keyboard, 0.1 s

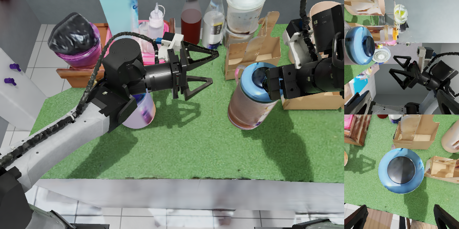R 238 490 320, -10 86 49, 98 0 20, 93. L 66 458 335, 98 2 18, 2 -100 2, 92. Camera 783, -3 90 44, 100 4 0

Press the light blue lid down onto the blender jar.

L> a1
